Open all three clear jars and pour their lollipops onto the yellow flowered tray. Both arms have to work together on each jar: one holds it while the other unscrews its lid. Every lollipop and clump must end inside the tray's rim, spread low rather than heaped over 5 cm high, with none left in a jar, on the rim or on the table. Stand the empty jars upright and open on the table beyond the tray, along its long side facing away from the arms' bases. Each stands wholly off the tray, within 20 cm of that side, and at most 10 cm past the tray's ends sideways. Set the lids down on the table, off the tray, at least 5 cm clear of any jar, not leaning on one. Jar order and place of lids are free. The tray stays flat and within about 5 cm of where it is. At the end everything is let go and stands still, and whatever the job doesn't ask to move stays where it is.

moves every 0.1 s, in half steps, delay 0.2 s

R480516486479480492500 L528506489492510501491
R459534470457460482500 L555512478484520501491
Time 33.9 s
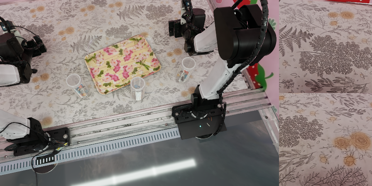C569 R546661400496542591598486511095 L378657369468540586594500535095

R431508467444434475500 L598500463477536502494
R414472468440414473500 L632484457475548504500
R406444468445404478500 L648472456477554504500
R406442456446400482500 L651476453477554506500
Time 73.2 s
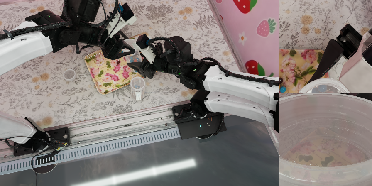C569 R489643338415534541544499590054 L490626339574564519537485408056

R505460527512516514490 L501448518511492494490
R504460525512516514490 L505446517512494492490
R504460525512514514490 L505450517514494492490
R502462521510512514490 L505458515514494492490
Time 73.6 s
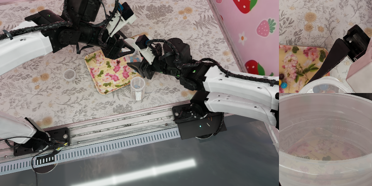C569 R489643339417534545547499588054 L489626340573565521541484410056

R499464514510508514490 L503462515511496494490
R496466509510504512490 L505464515511496494490
R495472507508502510490 L505468515511496494490
R493480503505498507490 L504476513509496496490
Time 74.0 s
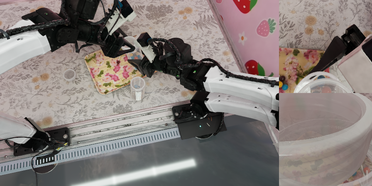C569 R490642341419531550552498585054 L489624340573564522541485410056

R496488499 L502484511507496497490
R496496497 L501490506
R496500497 L501494504
R498502498 L502494502
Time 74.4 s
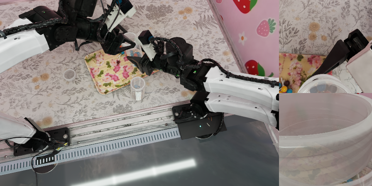C569 R490638342419526552553497585054 L490621341574562525542487410056

R498502498 L502496500
R498502498 L502496500
R498502498 L502496500
L502496500
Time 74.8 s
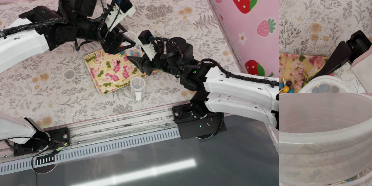C569 R490638342418525552553497585054 L490621342574562526543488410056

L502496500
L502496500
L502496500
hold
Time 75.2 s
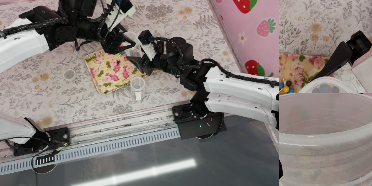C569 R489638342418525551552498585054 L490621342574562527543488410056

R500504500
R502506500
R502506500
R500506500
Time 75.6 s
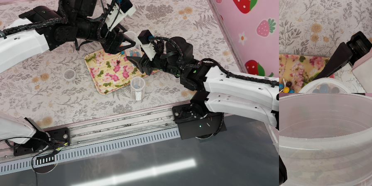C569 R489638342418525551552498585054 L490621342574562527543488410056

R500504500
R502504500
hold
hold
hold
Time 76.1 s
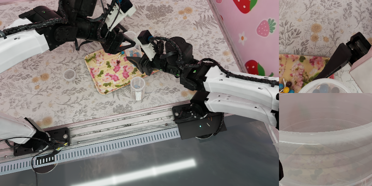C569 R489638342418526551552498585054 L490621342574562527543488410056

L497492495498504502490
L492486490498508502490
R504508501501502496490 L457476512502512500490
R506516501499502492490 L422474534507516497490
R529536509504508466490 L399510516510520502490
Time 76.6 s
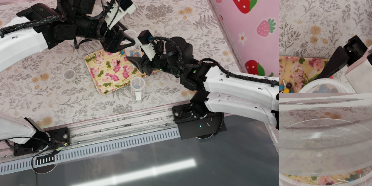C569 R489638342418526551552498585054 L490618342575561526541488410056

R550552517510514445490 L396550477509526508490
R581550535521524418490 L413600421504536513490
R603548550531532400490 L422630396501542516490
R611540557534538390490 L422640394501542514490
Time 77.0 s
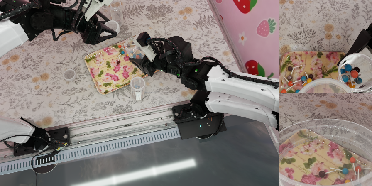C569 R493642342424536554553488584054 L474617346576559527537494407056

R613536558537540389490 L419634398504540513490
R606532552537542389490 L421628398506542511490
R598532544535542388490 L424624394506542511490
R588526539536542393490 L424626396508542512490
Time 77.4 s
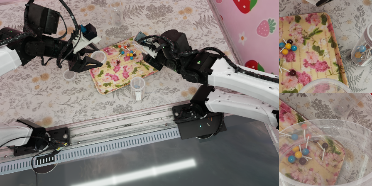C569 R506643351455553572553450569054 L462636331575564515521498402056

R583516538539542397490 L421628398508542512490
R571516532539536397490 L428624405502536509490
R562512528537530397490 L435618411499530508490
R541514522524514403490 L458606431495522503490
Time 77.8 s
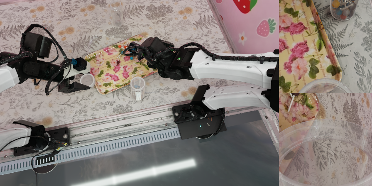C569 R516651356497555583527420554054 L449655318572569507506505400056

R525514517510500410490 L477600451492514501490
R512500514501488419490 L492582458486508497490
R502490513494480422490 L495566458484506497490
R498486512491476425490 L499540463485504495490
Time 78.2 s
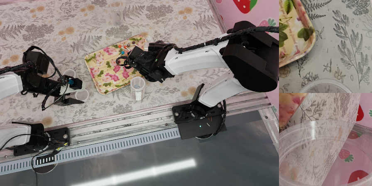C569 R520656360524544586491412547054 L441670311569572502498505400056

R494486511489476425490 L500524467487502495490
R492492511488476424490 L499516463485500495522
R490494510485476426490 L498514457480500496522
R491496506485476426490 L498496447474500495516
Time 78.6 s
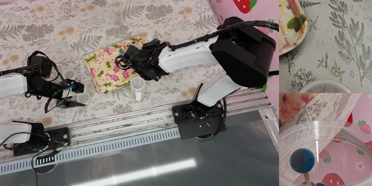C569 R517655362526542587460422549054 L441675311569572501496505400058

R491496504484476424490 L498476443470502497500
R494498501484476422490 L505440462476500489519
R494498499482476421490 L511412486481500482519
R499494494485480426490 L517398530484496466511
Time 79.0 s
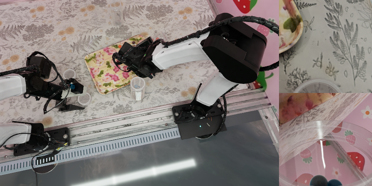C569 R512654364526542587436440548054 L441673309569572500496503400080

R502490490488484431490 L521398561484492456500
R509474485497488428490 L522406581479490449500
R516460481502492421490 L524408590477488447500
R515444476512496423490 L521408593478488445500
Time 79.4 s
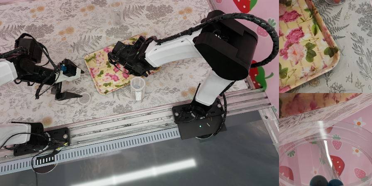C569 R509653365527541587419462544054 L443656321578563505500508400094

R513434474520500426490 L521410597478488445500
R506448479519500442490 L514432580479490458500
R501462484517498454490 L509456561481492468500
R508474489511498463490 L503482527480496478500
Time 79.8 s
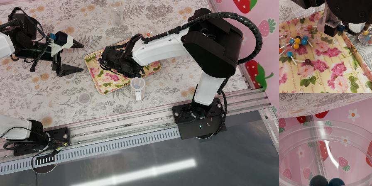C569 R505646363534531589411481541054 L446641340589544510507508401094

R512480492508496469490 L501500506479498484500
R516484493505496472490 L499512494479498490500
R514488492505496474490 L498514489481498492500
R514488492504496476490 L498514489481500492500
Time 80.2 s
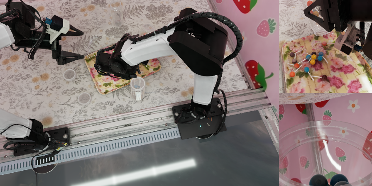C569 R504644362537525589410486542054 L447636347592537511509507401094

R511488494504496476490 L498516489481500492500
R509492496504496478490 L498516489483500493500
R509494496501496482490 L498512491489500496500
R507496497500498488490 L499506492492500499500
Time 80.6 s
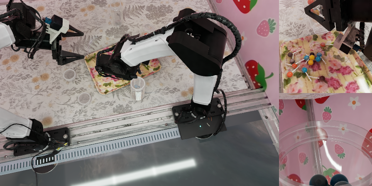C569 R505643362538522590409489541054 L447636347593535510510502401094

R505498497499498492490 L499506492
R504502499 L501506494
R504504499 L501504496
R502506498 L500504498
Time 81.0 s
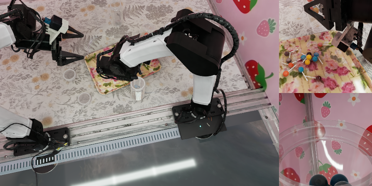C569 R505642361538518591408494539054 L447637347594534509510499401094

R502504500
hold
hold
hold
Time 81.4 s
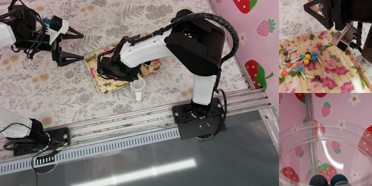C569 R506642361538518591408496539054 L447637346594534509510498401094

hold
hold
hold
hold
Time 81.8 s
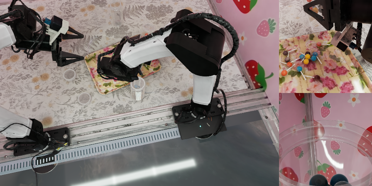C569 R506642361538518591408496539054 L447637346594534509510498401094

hold
R478406508
R456314518
R482418507
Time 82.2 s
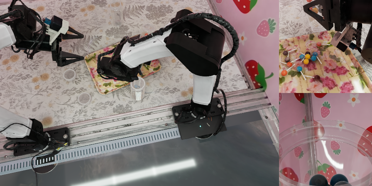C569 R505642362538518591408496539054 L447637346594534509510498401094

R537572487
R583554467491502480490
R573434469492502488490
R505454497503502515490
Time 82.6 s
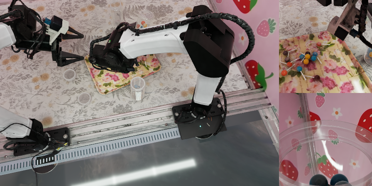C569 R505633362537517591408495539054 L447637346594534509510498401094

R474568509504500513490
R450538519
R430424528495500495490
R467452512502502511490
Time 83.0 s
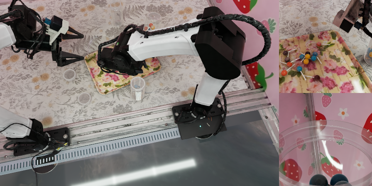C569 R508632361538518591408495539054 L447637346594534509510498401094

R520572491503500507490
R555638480494500487490
R528608489493502493490
R483526505503502517490
